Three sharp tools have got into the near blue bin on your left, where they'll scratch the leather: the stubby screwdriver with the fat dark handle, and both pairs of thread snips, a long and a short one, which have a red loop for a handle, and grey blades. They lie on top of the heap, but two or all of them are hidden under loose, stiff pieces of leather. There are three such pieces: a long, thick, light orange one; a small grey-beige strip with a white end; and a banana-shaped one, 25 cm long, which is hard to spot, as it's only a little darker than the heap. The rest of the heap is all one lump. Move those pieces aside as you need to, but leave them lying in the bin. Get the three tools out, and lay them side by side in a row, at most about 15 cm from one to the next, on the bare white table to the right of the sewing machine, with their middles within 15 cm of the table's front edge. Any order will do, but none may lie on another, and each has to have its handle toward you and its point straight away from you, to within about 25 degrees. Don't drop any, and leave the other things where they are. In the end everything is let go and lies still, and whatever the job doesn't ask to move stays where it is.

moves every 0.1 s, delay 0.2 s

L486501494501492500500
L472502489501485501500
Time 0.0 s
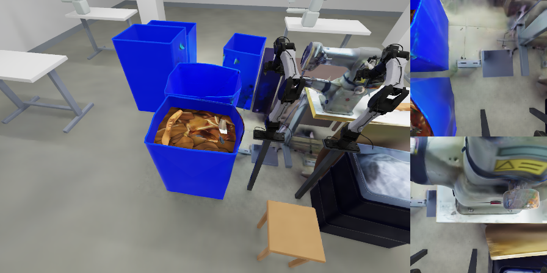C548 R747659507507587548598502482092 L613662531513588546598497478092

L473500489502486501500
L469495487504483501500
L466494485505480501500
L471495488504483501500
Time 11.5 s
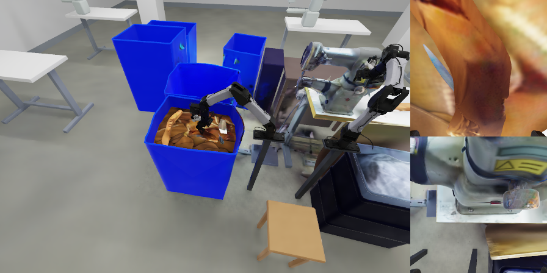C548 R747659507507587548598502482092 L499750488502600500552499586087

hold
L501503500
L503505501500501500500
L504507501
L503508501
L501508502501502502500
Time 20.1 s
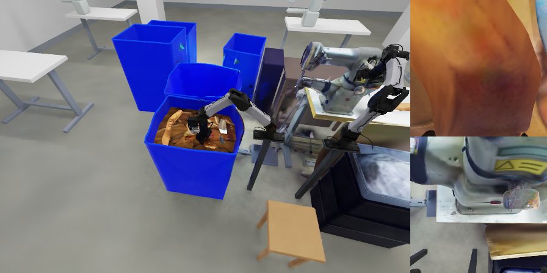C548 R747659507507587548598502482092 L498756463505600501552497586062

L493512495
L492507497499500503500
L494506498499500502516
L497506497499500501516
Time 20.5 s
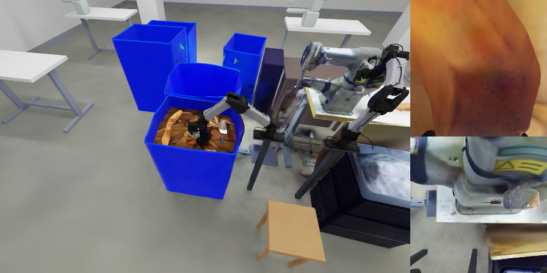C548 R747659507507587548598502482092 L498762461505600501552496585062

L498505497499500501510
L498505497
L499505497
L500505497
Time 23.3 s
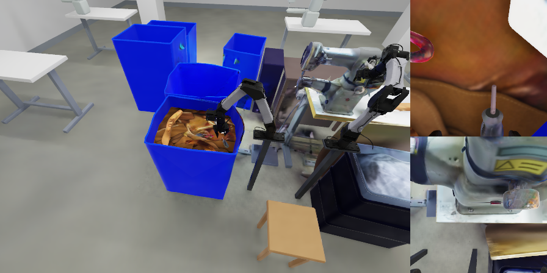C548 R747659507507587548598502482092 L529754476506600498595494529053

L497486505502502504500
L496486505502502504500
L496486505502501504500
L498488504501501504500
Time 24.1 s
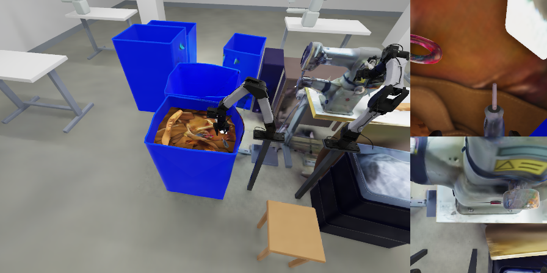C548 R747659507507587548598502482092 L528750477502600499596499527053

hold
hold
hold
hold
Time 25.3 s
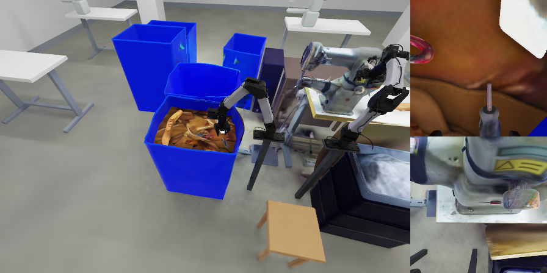C548 R747659507507587548598502482092 L530751477503600499596498527053

L502505494
L503506493
L504506493501498499500
L504506493
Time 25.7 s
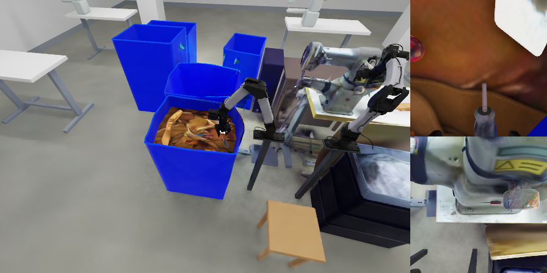C548 R747659507507587548598502482092 L531753476503600499596497528053

L503506493
L504506493
L504506493501499499500
L504506493
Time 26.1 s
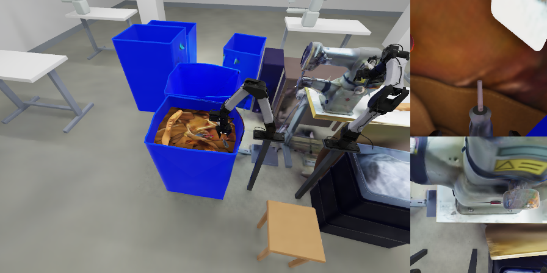C548 R747659507507587548598502482092 L533755474504600499596496529053

L503506493502499499500
L504507493
L504507493502498499500
L505508494
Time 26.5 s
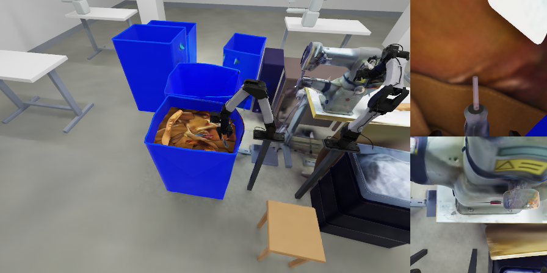C548 R747659507507587548598502482092 L534756472504600499595496530053

L504509496
L502510497
L501511498
L502513498
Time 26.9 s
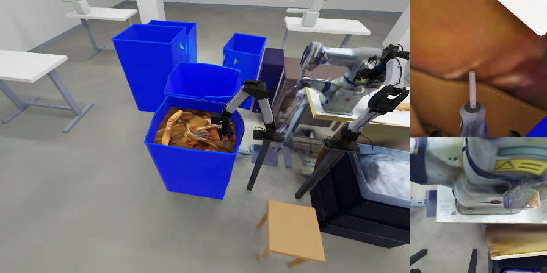C548 R747659507507587548598502482092 L535757471504600499595497530053

L504516498501499497500
L506517498501499496500
L506518498501499496500
L506518498501499496500
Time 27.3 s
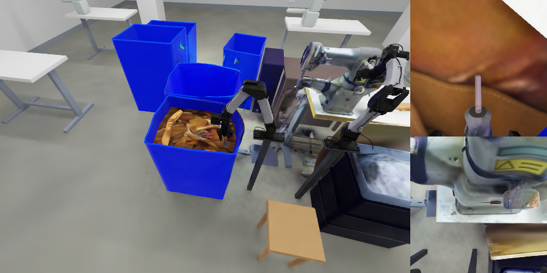C548 R747659507507587548598502482092 L534759471503600499595498530053

L506518498501499497500
L506518498501499497500
L506518498501499497500
L506517498501499497500
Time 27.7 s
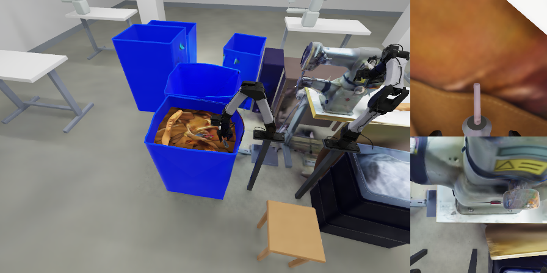C548 R747659507507587548598502482092 L535762471503600499595498530053

L506518498501499496500
L507518498501499496500
L507518498501499497500
L506517498501499497500
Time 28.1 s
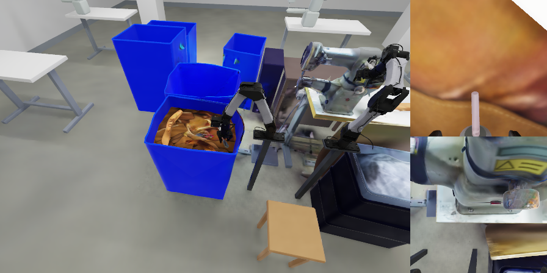C548 R747659507507587548598502482092 L535765471503600499595497530053

L506518498501499497500
L500500500500500500500
L500500500
hold
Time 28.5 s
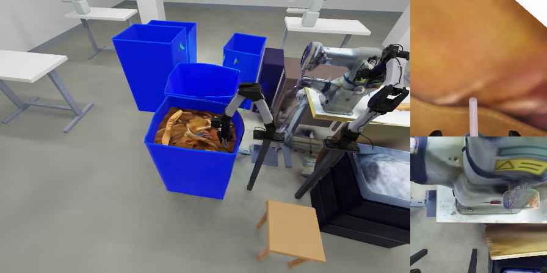C548 R747659507507587548598502482092 L535766471503600499595498530053

hold
L499501499500499500494
L499501499500499500494
L499501499500500500488
L500501499500500500488
L501502499500500500488
L501502500500500500488
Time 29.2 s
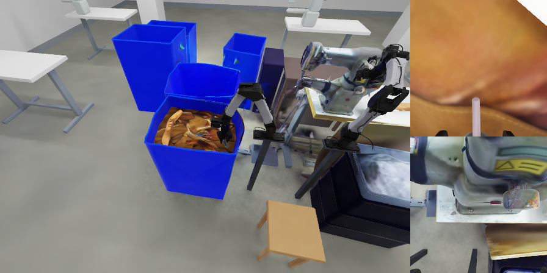C548 R747659507507587548598502482092 L534765471502600499595498530036

L501502500500500499488
L501502499500500499488
L501502499500500499488
L501502499500500499488
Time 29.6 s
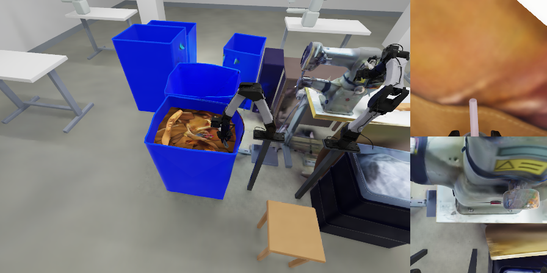C548 R747659507507587548598502482092 L534765471502600499595498530024

L501502500500500499494
L501502500500500500494
L501495500500500500494
L501487500500500499504
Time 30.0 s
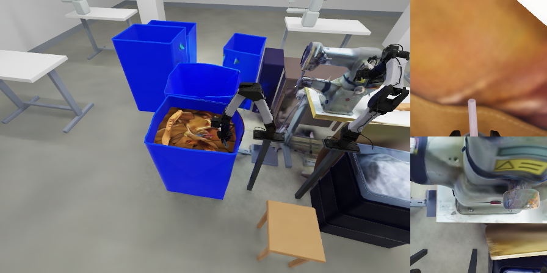C548 R747659507507587548598502482092 L534765471502600499595498530024

L501479500
L501470500
L499472500
L498478501
L498486501
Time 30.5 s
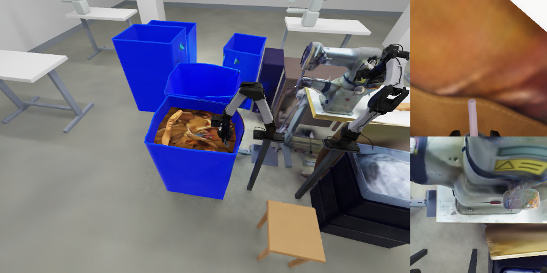C548 R747659507507587548598502482092 L535761471503600499595498530024

L500490500
L499489500
L498489501
L497490501
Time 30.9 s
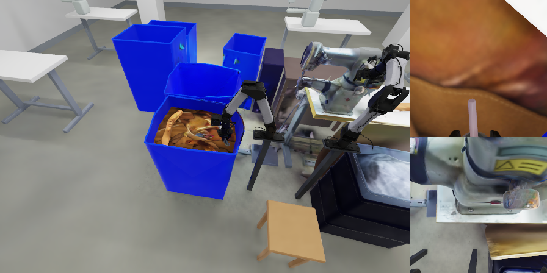C548 R747659507507587548598502482092 L536760471504600499595497530024

L496493501
L498497500
hold
hold
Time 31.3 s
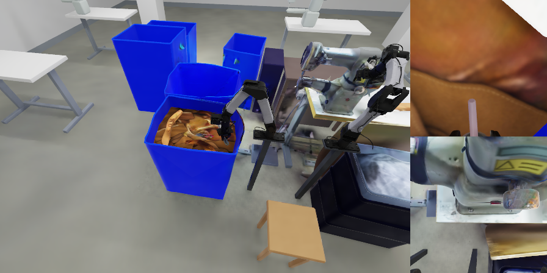C548 R747659507507587548598502482092 L534758471503600499595498530024

hold
hold
R491504496501501504500 L504486500
R482508491501501508500 L508471500
R474512487502502512500 L512459500501499501500
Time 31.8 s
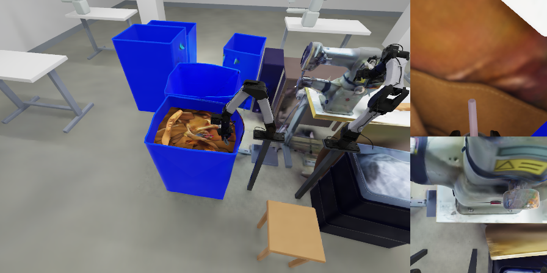C548 R746660507506588547598503482092 L535756471503600499595498530024

R477506490503502511500 L512469500
R473504492504502512495 L519474503501498497500
R471506493504502513495 L525475506501496495500
R466511491503502516500 L528468508502495496500
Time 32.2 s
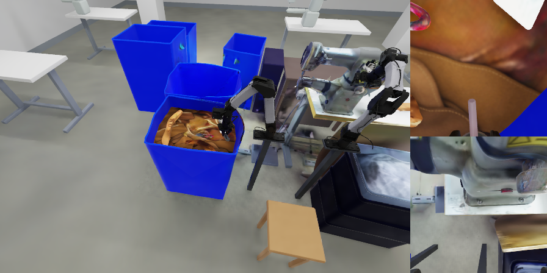C548 R742663503501588547597510479090 L535745471498600499595502530024

R474506494504501513500 L522474508502494497500
R474504496505501513500 L526478512503493496500
R472505498504501514500 L531481516504491495500
R467508496503501516500 L534476521505489496500
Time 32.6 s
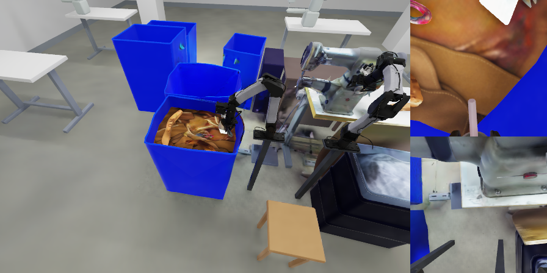C548 R735667500491587548595522478088 L540734472497600500594503533024

R474505498503501513500 L529482517505490497500
R475504498503501513495 L533487517505489494500
R473505499503501514495 L538492518506488492500
R469507498503501516500 L543489523507487492500
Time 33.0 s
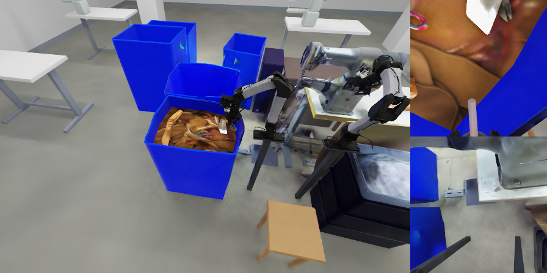C548 R728670498482586548592532477086 L546725478495600504592503539024

R475504499503501513500 L534492518506489493500
R475503500503501513500 L535493518506489492500
R473503501502500514500 L538496519506488490500
R469506500501499516500 L545494524508489489500
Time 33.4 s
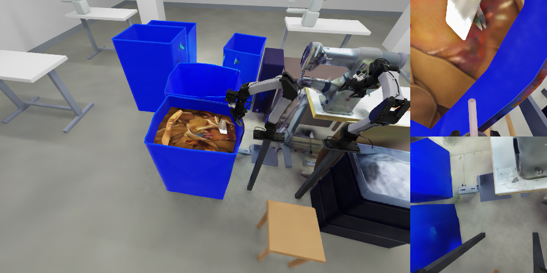C548 R722673497473583548587542475083 L555720484497599509589499545024

R476503501501500513500 L536496519507490490500
R476502501501500513495 L537498518507489488500
R474502502501500514495 L539500519506489486500
R470504501501499516500 L546499522507490485500
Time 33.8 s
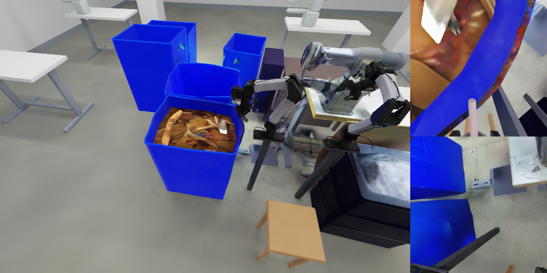C548 R715676497464581547582551475081 L565716490501599516586491550024

R476501501501500514500 L537500517506491488500
R476500502501500514500 L538501516506491486500
R474499502501500515500 L540501518505490484500
R470502501499499516500 L547500522506491482500
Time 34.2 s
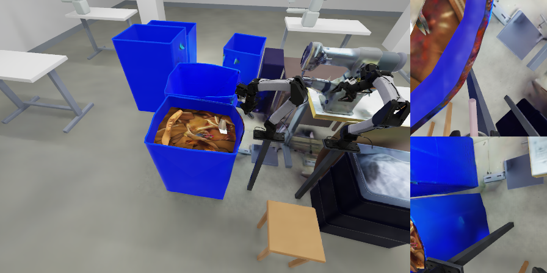C548 R709678497455577546576560473079 L575714495508597522583481552024

R477499501500499513500 L537501517505492484500
R477498503500499514495 L538501515504491483500
R475498503500499515495 L540501516504491481500
R471500502498498517500 L548500519504492479500
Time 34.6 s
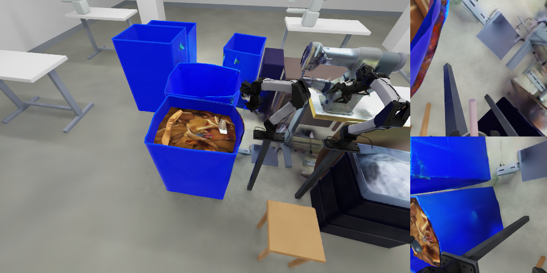C548 R702680498446572544568568472076 L587713501520594528577467554024

R477498501499499514500 L537500515503493483500
R477496502499499514500 L537500514502492482500
R475497502499499515500 L540500515502492480500
R472498502498498516500 L544499517503493479500
